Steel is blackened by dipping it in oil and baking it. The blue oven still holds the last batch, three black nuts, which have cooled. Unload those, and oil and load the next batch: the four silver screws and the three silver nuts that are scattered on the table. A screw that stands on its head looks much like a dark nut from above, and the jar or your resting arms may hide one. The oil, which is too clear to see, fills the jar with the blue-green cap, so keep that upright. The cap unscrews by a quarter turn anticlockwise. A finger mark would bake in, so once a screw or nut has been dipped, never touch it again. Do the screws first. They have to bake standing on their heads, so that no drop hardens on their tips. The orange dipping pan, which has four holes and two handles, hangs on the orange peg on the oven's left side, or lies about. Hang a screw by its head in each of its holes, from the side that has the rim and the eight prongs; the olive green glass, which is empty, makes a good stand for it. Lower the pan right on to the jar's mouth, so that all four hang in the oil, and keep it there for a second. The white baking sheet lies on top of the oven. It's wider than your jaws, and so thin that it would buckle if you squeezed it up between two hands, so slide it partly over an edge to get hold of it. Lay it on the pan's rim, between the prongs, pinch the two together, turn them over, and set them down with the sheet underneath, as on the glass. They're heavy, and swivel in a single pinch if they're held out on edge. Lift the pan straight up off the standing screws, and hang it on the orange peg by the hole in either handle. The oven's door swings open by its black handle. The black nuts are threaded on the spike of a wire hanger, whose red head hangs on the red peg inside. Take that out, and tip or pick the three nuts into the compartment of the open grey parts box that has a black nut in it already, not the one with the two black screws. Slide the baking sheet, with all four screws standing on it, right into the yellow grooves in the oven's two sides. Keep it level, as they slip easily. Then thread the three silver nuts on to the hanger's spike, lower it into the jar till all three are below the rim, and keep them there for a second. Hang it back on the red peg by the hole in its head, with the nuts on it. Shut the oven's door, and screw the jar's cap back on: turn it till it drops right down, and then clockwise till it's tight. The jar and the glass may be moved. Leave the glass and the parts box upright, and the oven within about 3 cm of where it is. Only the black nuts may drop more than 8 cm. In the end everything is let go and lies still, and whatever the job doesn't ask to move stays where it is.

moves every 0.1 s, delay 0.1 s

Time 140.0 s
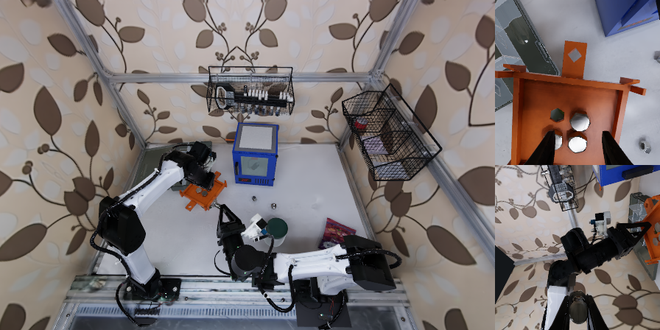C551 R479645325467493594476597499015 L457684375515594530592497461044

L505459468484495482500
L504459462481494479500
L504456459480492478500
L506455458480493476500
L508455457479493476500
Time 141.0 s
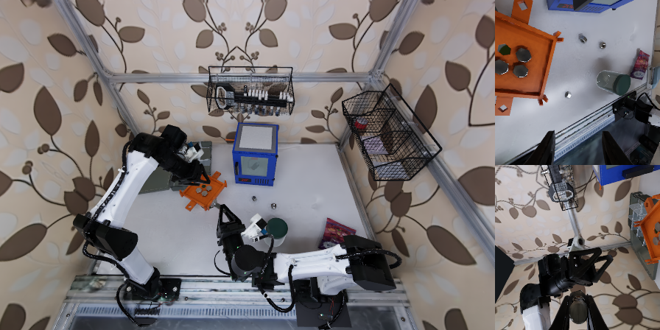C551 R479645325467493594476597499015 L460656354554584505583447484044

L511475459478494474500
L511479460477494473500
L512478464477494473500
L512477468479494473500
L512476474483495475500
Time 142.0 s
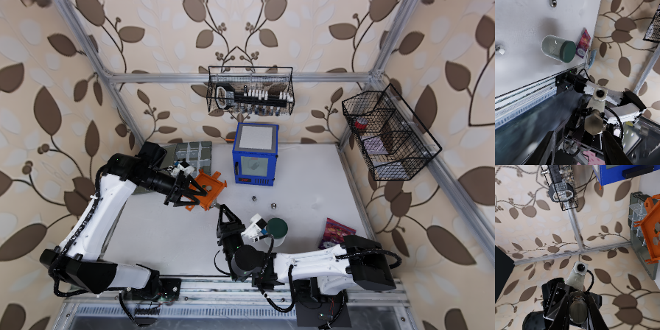C551 R479645325467493594476597499015 L464645333585552492553417520044

L505485491492498487500
L505485492492498487500
L504486492492499487500
L504487494492499488500
L503489497493500490500
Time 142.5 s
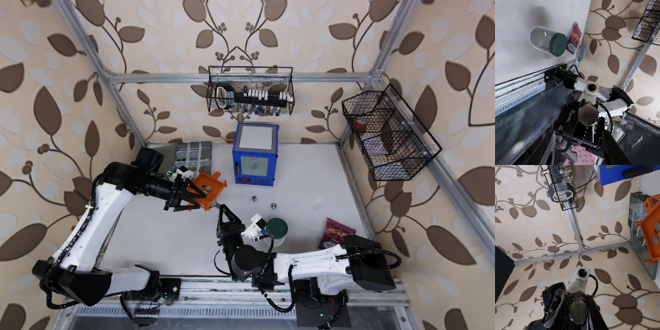C551 R479645325467493594476597499015 L464643329589544492545414526045

L503490499495500492500
L502491500495501493500
L502492500496501494500
L502492499496501494500
L502494499496501495500
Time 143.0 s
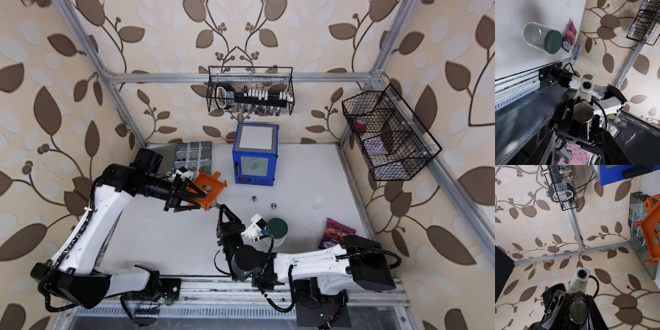C551 R479645325467493594476597499015 L465642329591541492541413528045

L502496500497501496500
L501498500498500498500
hold
hold
hold
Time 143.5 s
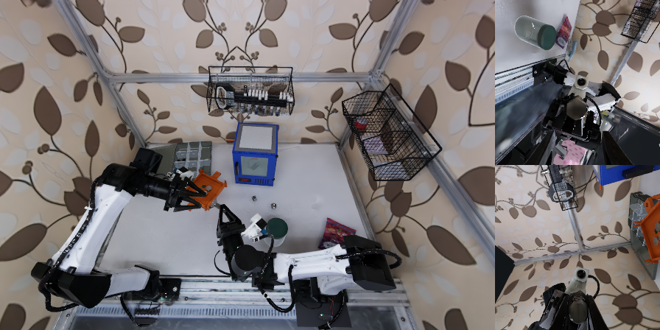C551 R479645325467493594476597499015 L465640329592537490538413530045

hold
L503503501
L506505501
L511507501
L513506500
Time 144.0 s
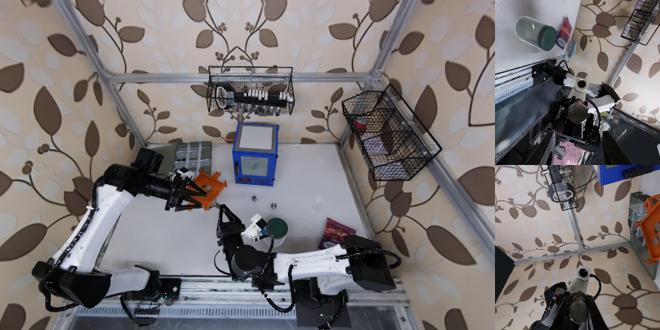C551 R479645325467493594476597499015 L466642330592537490538413532045

L514504499
L509501500503500501500
L508502502504499501500
L507503502504498502500
L509505501503499502500
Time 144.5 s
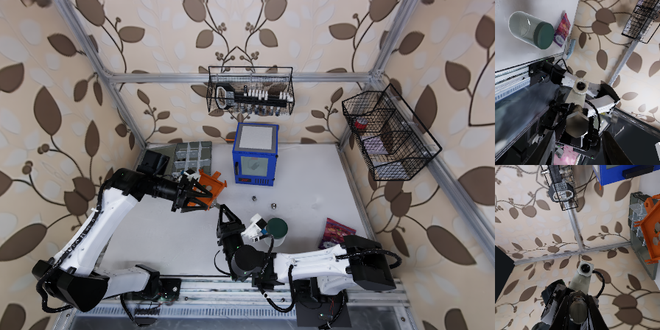C551 R479645325467493594476597499015 L470643329593535488537413533045

L509503500504498502500
L508503501504498502500
L505502501504498503500
L503500503504498502500
L501500502505498502500
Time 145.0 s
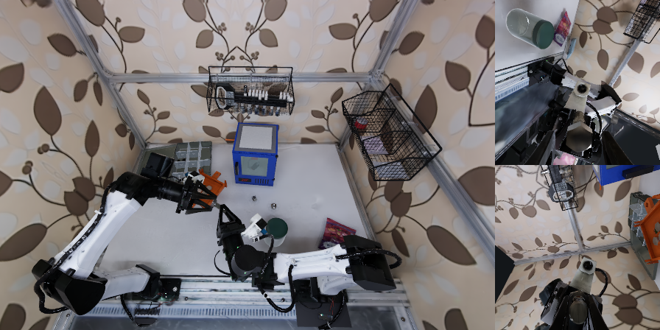C551 R479645325467493594476597499015 L473645328593535488537413533045

L501500502505498502500
L501501501504499503500
L501501501504499503500
L500500500503499502500
L500499500503499501500
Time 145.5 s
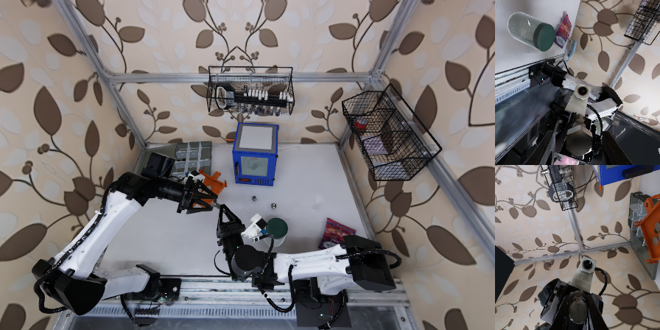C551 R479645325467493594476597499015 L473645329592537489538413532045

L500498500
L500498500502500500460
L500500501500500500460
L500500501500500500477
L500500501500500500477
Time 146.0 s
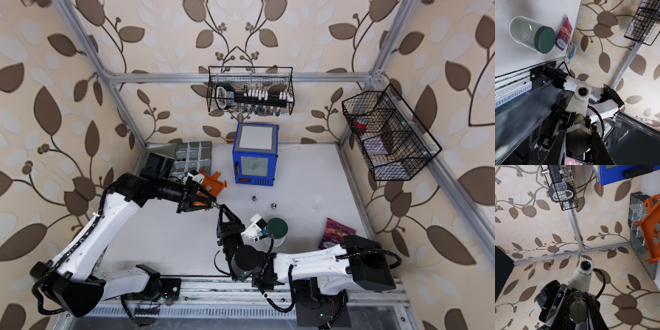C551 R479645325467493594476597499015 L473645329592537491538413530024

L500500501500500500477
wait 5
R500499500500500500526
R500500500500500500526
R500500500500500500521
hold
L500498498
L500498498
R501501499 L500498499
R501501498 L500498499
R504502491 L500498499
R507502485 L499497499
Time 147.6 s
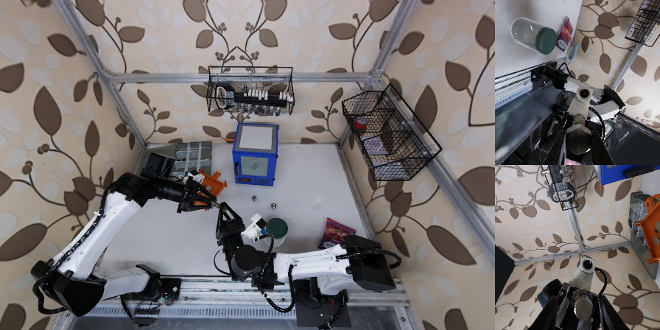C551 R479645325467493594476597499040 L473645329592538491539413531024

R514497489501502495500 L496498501501501500490
R520493495502504492500 L493498502502501501490
R526486511504506487500 L490502507503502504490
R527484523505507483500 L488508512504503507490
R526484528505508482500 L487515513503502510490
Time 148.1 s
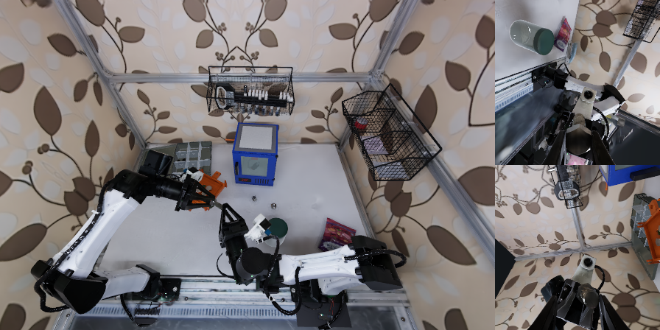C551 R482641324467492594484599503040 L472642331592539491540411524024

R529480531504508482500 L486524514503502513490
R524479527503505480500 L487524513506503515490
R523481527503503478500 L487523517508504515490
R514490517502501482500 L489518512506503512490
R516493515501500481500 L488520513506503512490
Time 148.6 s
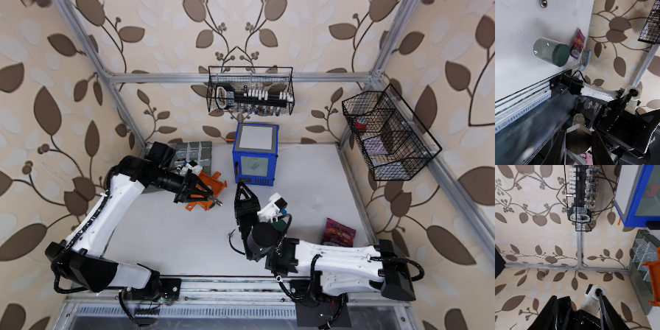C551 R495631338478492597501600508040 L469648338585552491552416515024

R519493515500500480500 L488521514507503514490
R528487520500502480500 L487521518508503515490
R524488514500501485500 L489518514506502512490
R523492511499500484500 L488519514506502513490
R525496511498500481500 L487520516507503514490
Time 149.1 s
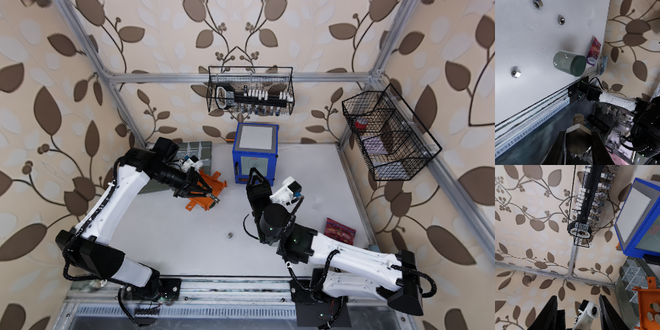C551 R503627344480495598518598508040 L466653342578562493562422505024

R533492515497502480500 L486522520508503515490
R527492509498501485500 L488519516505502513490
R524492510497500485500 L487520515505502513490
R524496515495500483500 L486520517507502514490
R530493522494502481500 L485522520508503516490
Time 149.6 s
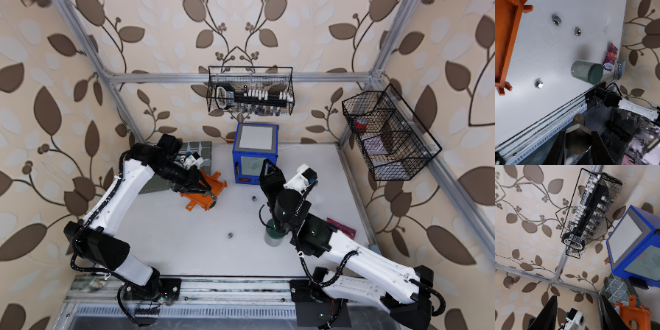C551 R514623350484501599536593505040 L464658348569572497572430495024

R520495514496501486500 L487519516506502513490
R515498516494499486500 L488518517506502513490
R515501521492499485500 L487519517507503514490
R523495529492501485500 L487520521509503515490
R518495520494500488500 L489518517507502513490
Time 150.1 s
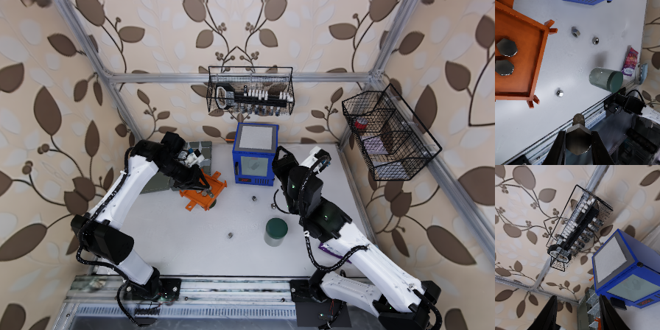C551 R527619362492511599553585495040 L460664355558582502581443485023

R517498516493498489500 L488518519508502513490
R522499517492498490500 L488518521509503514490
R530495521492500490500 L488519524510504515490
R523496516493499492500 L491517520509503513490
R521498512493498493500 L490516520509503513490
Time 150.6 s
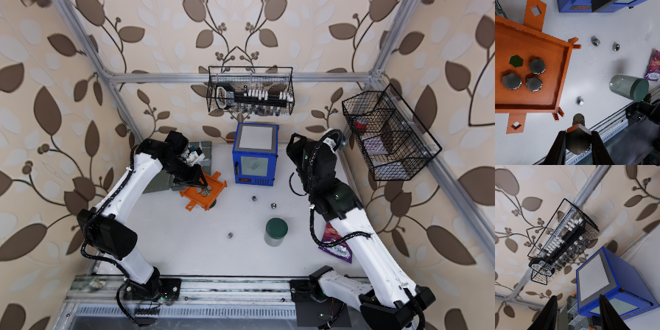C551 R538617370497519598561578487040 L457668360548588507586455478023

R525499511492498493500 L490516521510503514490
R533497513491499493500 L488520524510503516490
R526497509493499494500 L490518521508503514490
R524499506493498495500 L490518521509503514490
R525501504492498496500 L489518521509502514490
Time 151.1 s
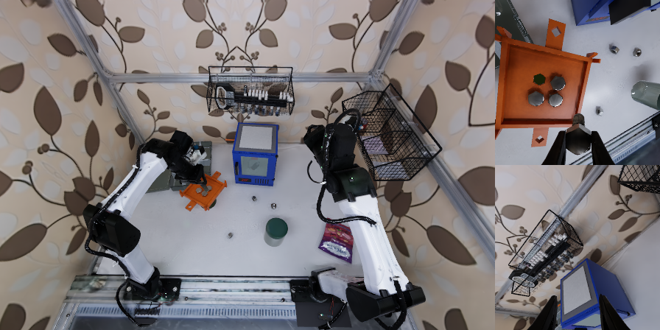C551 R551616376501529596567571478040 L455673367537592514590469470023

R528498504493499497500 L490517521509502514490
R525498504494499498500 L490519518507502513490
R515500502495498498500 L490519514505501511490
R505500500497497499500 L490519514505501511490
L490519514505501511490
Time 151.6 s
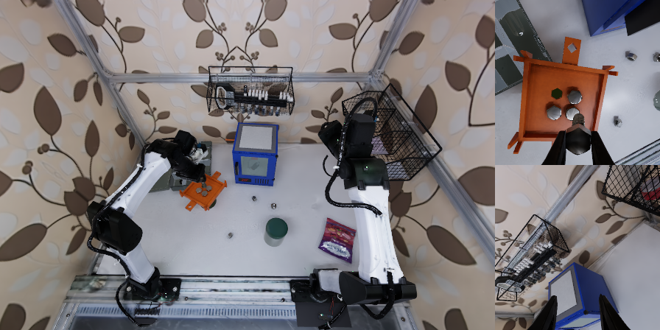C551 R562616378503537593569567471040 L453676372527594523591482463023

R498498499 L491518514505501511490
R499496500 L492519513505501511490
R501495500 L492518512504501510490
R501495500 L492517511504501510490
R501496500 L492516511504500509490
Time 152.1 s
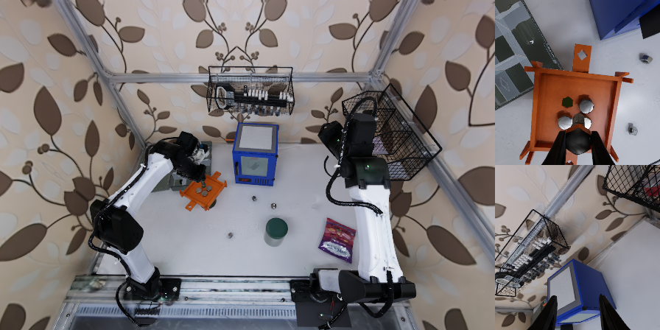C551 R562616377501538592569566472040 L451679376521594527591491460023

R501497500 L493515510503500509490
R501497500 L494514508502499507490
R501498501 L495512506502499506490
R501498501 L495510504501499505490
L495510503501499505490
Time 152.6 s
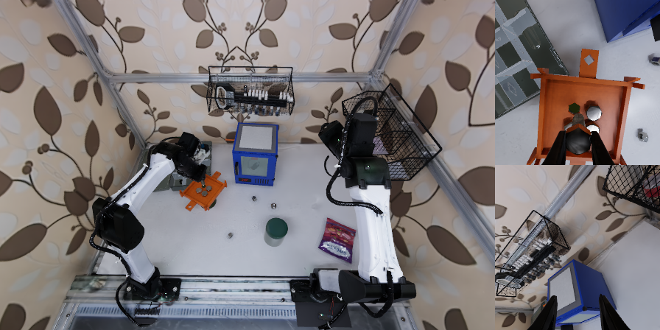C551 R562616377501538592569566472040 L451680378519594529591495459023

L495509502500499505490
L495509502500498505490
L496508502500499504490
L497507501
L498504501
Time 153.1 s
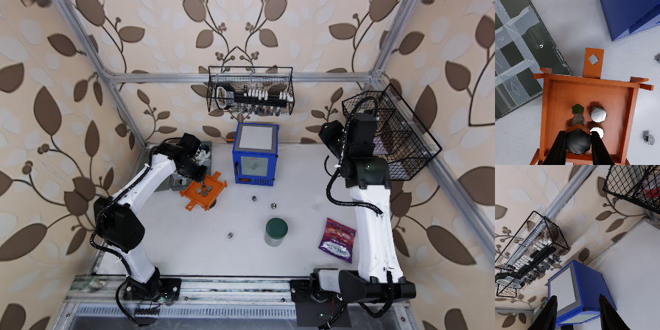C551 R562615377501538593569567472040 L450682378515594530591498459023

hold
hold
hold
hold
L501501500501500499490
L501502500
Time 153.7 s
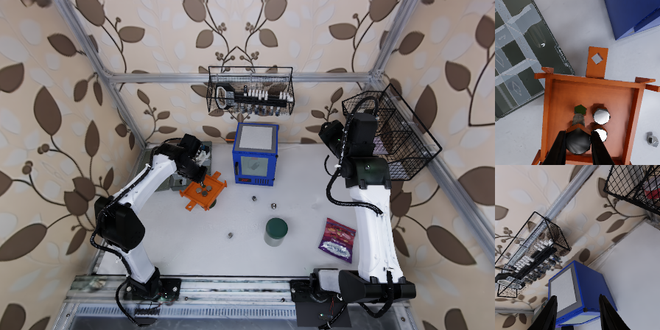C551 R562615377501537593569567473040 L449683379514594530591499459023

L501505500504500499490
L502505500506500498490
L502501500507500498490
L501495500506499498490
L499492500504499499490
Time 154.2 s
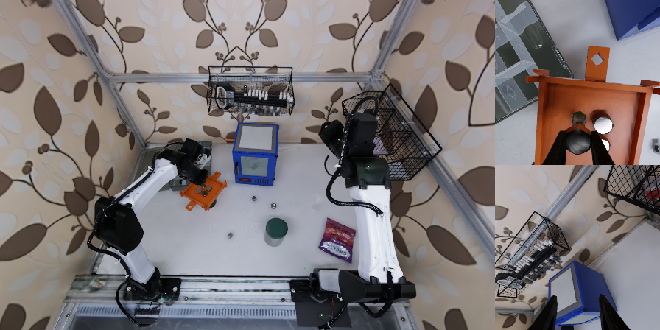C551 R562615377501537593569567473040 L450688379515594532591500459023

L500489500504499498490
L500488500504499498490
L499488499504499498490
L499489499503499499490
L500492500
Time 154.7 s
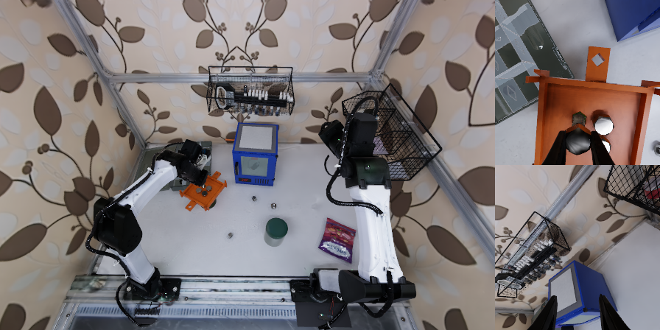C551 R562615377501537593569567473040 L450686378515592535591501459023

L500497500
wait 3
L500500501
L501501501
L501502501
L501503502
L501505502
L501507502
L501511502
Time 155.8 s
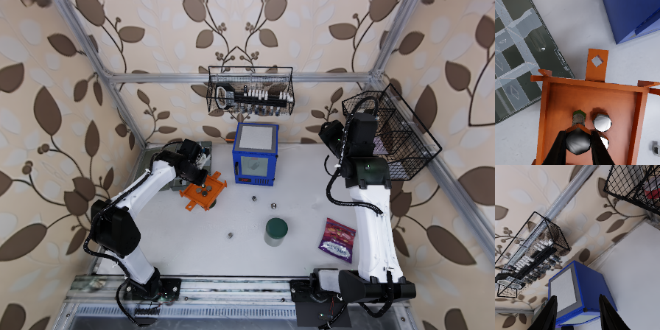C551 R562615377501537593569567473040 L450685379515592536591501460023

L501514501
L500513500
L500513500
L501512501
L500515501
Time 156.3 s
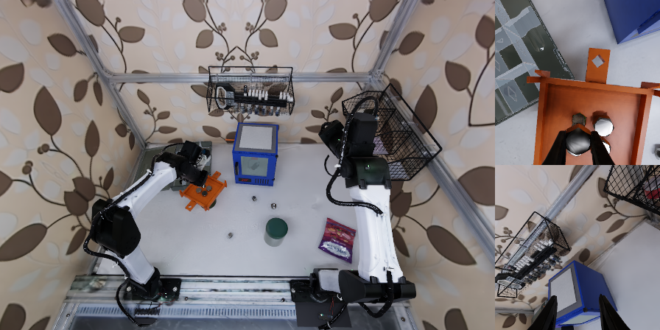C551 R562615377501537593569567473040 L450688379515592536591501460023

L500512501
L500509501
L500507501
L500506501
L500506500
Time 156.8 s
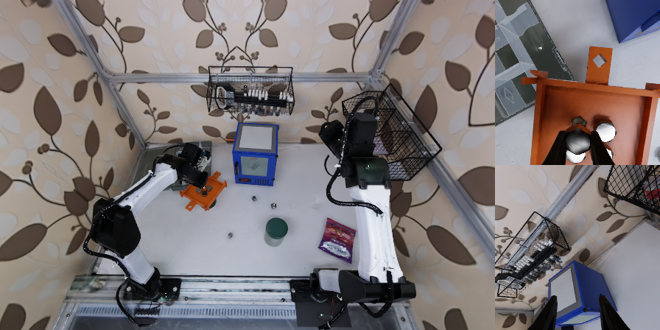C551 R562615377501537593569567473040 L450690379515592536591501460023

L500504500
L500504500
L500504500
L500503500
L500503500
L500503500
L500502500
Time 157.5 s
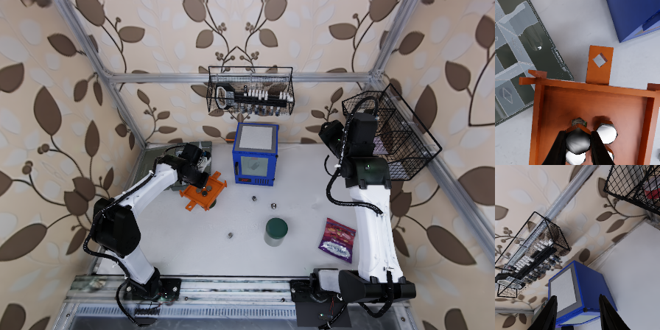C551 R562615377501537593569567473040 L450691379515592536591501460023

hold
hold
hold
hold
L500500500500500500540
L500500500500500500540
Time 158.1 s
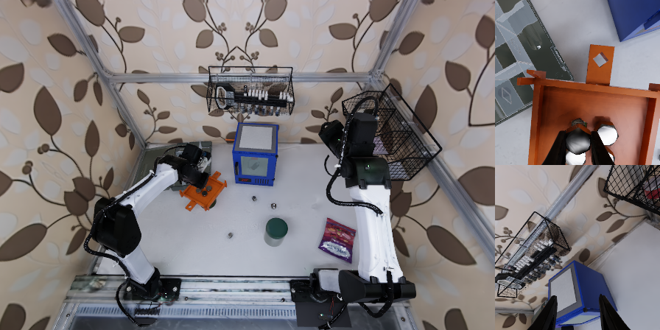C551 R562615377501537593569567473040 L450691379515592536591501460027

L500500499500500500540
L500500499500500500534
L499500499500500500528
L500500499500500500513
hold
